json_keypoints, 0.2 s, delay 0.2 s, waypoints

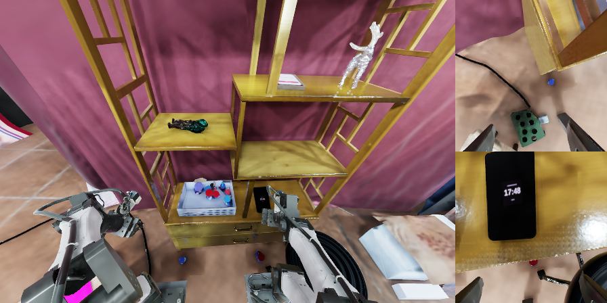R 246 -268 450, 57 -10 -81, -18 -98 0, 91. L 228 335 498, 43 -17 -89, -35 -94 1, 67. Camera -83 0 1107, 78 -8 -62, -8 -100 4
{"right": {"points": [177.5, -255.6, 547.1, 256.2, -213.4, 449.5, 236.5, -322.8, 449.7]}, "left": {"points": [176.1, 355.9, 604.1, 212.5, 294.3, 498.4, 243.2, 375.7, 497.3]}}

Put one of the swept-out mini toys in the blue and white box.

{"right": {"points": [179.2, -257.8, 558.7, 263.1, -215.7, 465.3, 243.4, -325.8, 465.0]}, "left": {"points": [144.7, 324.9, 410.5, 159.3, 251.6, 307.3, 216.7, 315.4, 305.8]}}
